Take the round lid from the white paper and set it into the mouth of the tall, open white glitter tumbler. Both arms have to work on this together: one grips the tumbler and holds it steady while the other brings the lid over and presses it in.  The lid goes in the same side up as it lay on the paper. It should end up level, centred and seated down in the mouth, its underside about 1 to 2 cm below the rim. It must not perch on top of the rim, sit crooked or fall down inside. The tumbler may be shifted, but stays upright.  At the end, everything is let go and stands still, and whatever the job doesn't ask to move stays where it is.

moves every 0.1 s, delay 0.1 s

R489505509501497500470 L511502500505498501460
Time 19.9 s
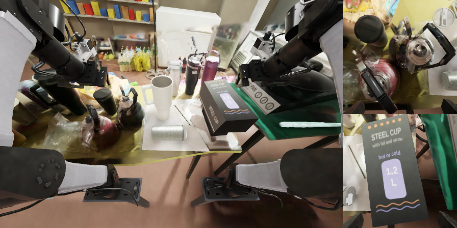C549 R570566337503587550600497500092 L432567338499588548600502500092

R478510518502494501470 L522505501510496502460
R473512523502493501484 L526504501514494502460
R472512528503494501500 L525496502519491502480
R472511532504495501500 L521492506522488502489
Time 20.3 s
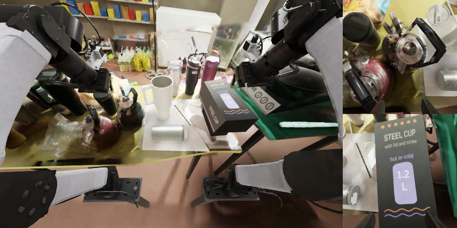C549 R562569341497587550600499510063 L441572336498585552600503499035

R474511531504496501500 L520494508521487502500
R473512532505496501500 L519494509522486501500
R472512533506496501500 L519493510523485501500
R473511531505496501500 L516492509522485501500
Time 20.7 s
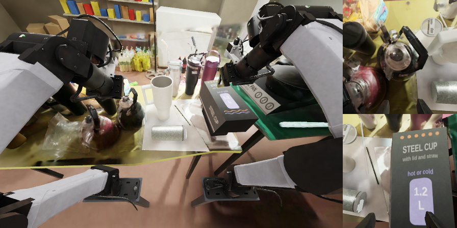C549 R552574349491586551598500518063 L452575336494577564600506503034

R473511533505496501500 L516490509523484500500
R472511534506495501500 L516490509524483500500
R473511531505495501500 L515490507524484499500
R471511532505495501500 L515490507525484499500
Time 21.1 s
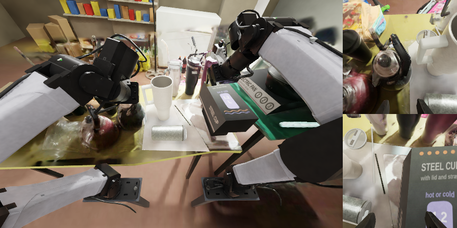C549 R543578357486584552597500526063 L462577336488566574599508509034

R471511532505495501500 L514489507525483499500
R471510531505495501500 L514490506523484499500
R480505524505497501500 L507491507518486498500
R484502521505498501500 L503492506516487499500
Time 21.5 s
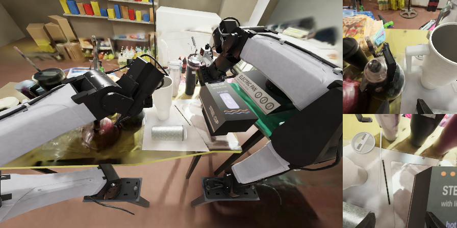C549 R535583365482584551595501532063 L469577337481552583598506518034

R485499519505498501500 L503493504514489499500
R484500519505498501500 L506495503513491500500
R484500518504498501500 L505497502511492500500
R487497517505498501500 L502496502510493500500
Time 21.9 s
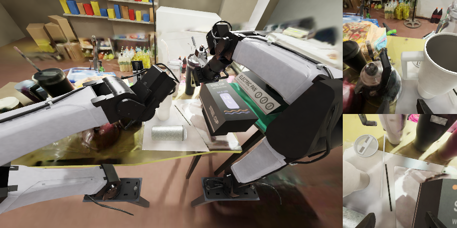C549 R531586368480583552594500535063 L472577338477545586597504524034

R489495515505499501500 L501496501510494500500
R489494515505499502500 L500496501509494501500
R488494515505498502500 L501497501508494501500
R488495515505498502500 L502497501508495501500
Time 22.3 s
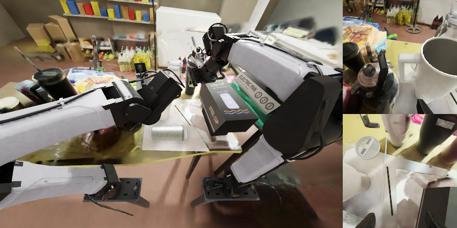C549 R529587370480583552593500536063 L474577338474540588596502527034

R489493514505498501500 L501497501507495501500
R491492512505499501500 L498496500506496501500
R493491510504499501500 L496497500505496501500
R494490509504499501500 L496496500504497501500
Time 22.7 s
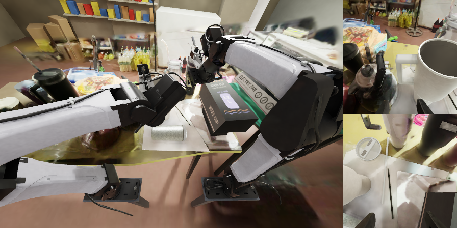C549 R528588371479583552593500537063 L475577338473538589596501528034

R494491509504499501500 L496497500504497502500
R495491508504499501500 L496497500503497502500
R495492508504499501500 L496497499503497502500
R495492508504499501500 L496497499503497502500
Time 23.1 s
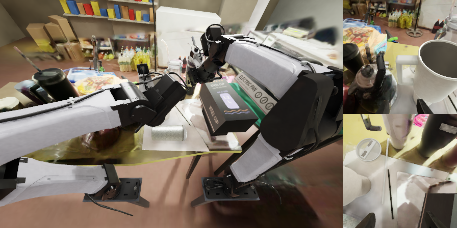C549 R528587371479582553593500537063 L475577338473538589596500529034

R495492508504500501500 L496497499503497502500
R495492508503500501500 L495497499503498502500
R495492508503500501500 L495497499503498503500
R495492508503499501500 L495497499503498503500
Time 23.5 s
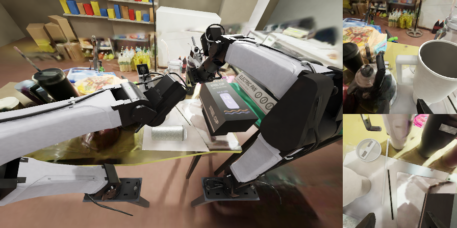C549 R528587372479582553593500537063 L475577338473538589596500529034

R495493507503499501500 L495497499503498503500
R495493507503499501500 L495497499503498503500
R495493507503500501500 L496497499503498503500
R495493507503500501500 L496497499502498502500
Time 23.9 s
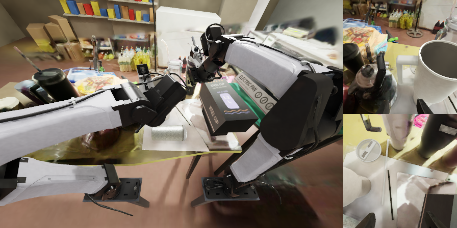C549 R528587372479582553593500537063 L475577338472537589595501530034

R496493507503500501500 L497497499
R495493507503499501500 L498498500
R495493507503499501500 L498498500
R495493507503500501500 L498498500
R496493507503500501500 L498498500
R496493507503500501500 L498498500
R495493507503499501500 L498498500
R495493507503499501500 L498498499
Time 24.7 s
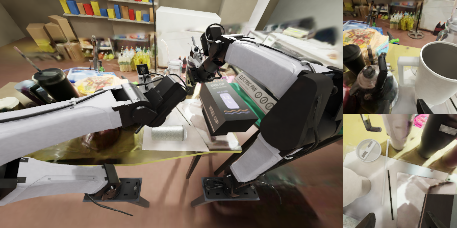C549 R528587372479582553593500537063 L475577338471536589595501530034

R496493507503500501500 L499499499
R496493507503500501500 L499499499
R495493507503500501500
R496493507503500501500
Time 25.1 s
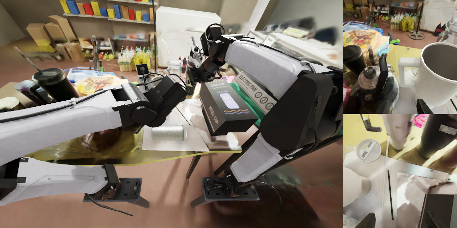C549 R528587372479582553593500537063 L474576338471535589595501531034

R495493507503499501500 L498513507
R495493507503499501500 L496525514
R496493507503500501500 L497527515
R495493507503500501500 L498528520
R496493507503500501500 L502528524501502497500
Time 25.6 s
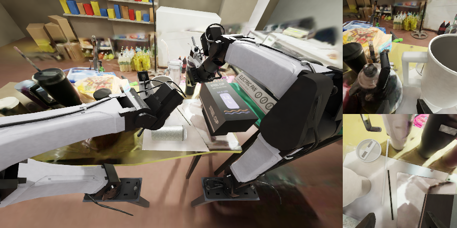C549 R528587372479582553593500537062 L472584341468534588594503533034

R495493507503500501500 L503526521500503497500
R495493507503499501500 L503526526500504497500
R495493507503499501500 L503521531501504496500
R495493507503499501500 L502518529501504497500
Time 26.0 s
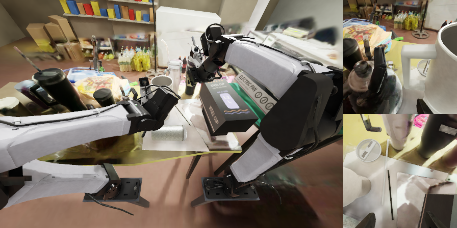C549 R528587372479582553593500537062 L470593348466534588594504534034

R496493507503500501500 L502515529501505497500
R495493507503500501500 L503510527501505496500
R496493506503500501500 L502506523501505496500
R496494506503500501500 L503506521501505497500
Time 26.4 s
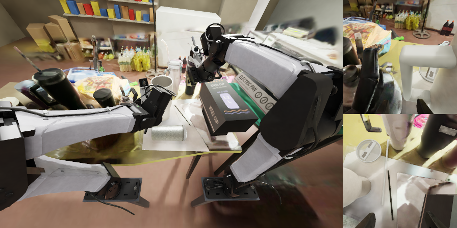C549 R527587372479582553593500537062 L468598355466535587594503535034

R496494506 L503506518501505498500
R496494506 L501507518500505498500
R496494506 L501507516500505498500
R496494505 L501505514500505498500
